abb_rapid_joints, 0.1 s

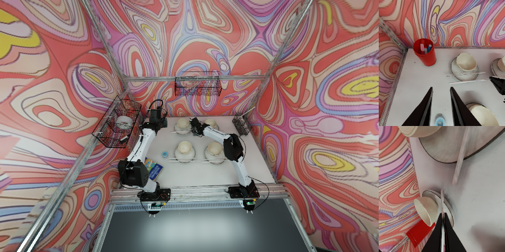R joints 37 132 111 -32 16 114, 498 15 86, 63 13 -77, -77 -9 -64, 3. L joints -7 88 84 -36 -6 -5, 447 271 264, 77 0 -64, 1 -100 1, 30. Camera -125 76 882, 64 -2 -76, -3 -100 0
T_ROB_R: MoveAbsJ [37.3,132.4,111.0,-31.8,16.5,113.7], vmax, fine, tool0;
T_ROB_R: g_MoveTo 3.4;
T_ROB_L: MoveAbsJ [-7.1,88.2,84.4,-35.7,-5.7,-4.6], vmax, fine, tool0;
T_ROB_L: g_MoveTo 30.3;

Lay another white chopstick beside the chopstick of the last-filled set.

T_ROB_R: MoveAbsJ [37.8,132.9,108.6,-28.3,16.1,115.3], vmax, fine, tool0;
T_ROB_R: g_MoveTo 0.0;
T_ROB_L: g_MoveTo 30.4;
